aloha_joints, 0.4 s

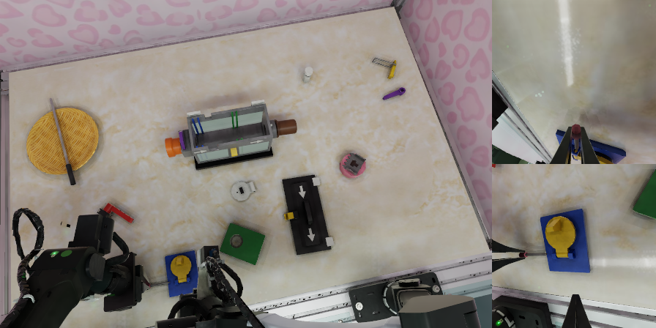R joints 83 109 75 -35 14 91, 97 114 73, 27 31 -91, -15 -92 -36, 0. L joints -8 83 35 -54 17 -97, 137 234 24, -25 -25 -93, 97 -2 -25, 8. Camera 156 3 767, 27 -6 -96, -21 -98 0
[-0.147, 1.443, 0.606, -0.939, 0.301, -1.697, 0.09, 1.447, 1.906, 1.312, -0.615, 0.245, 1.596, 0.00]

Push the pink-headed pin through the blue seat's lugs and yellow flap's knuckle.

[-0.147, 1.444, 0.606, -0.939, 0.301, -1.693, 0.00, 1.434, 1.960, 1.294, -0.541, 0.244, 1.587, 0.00]
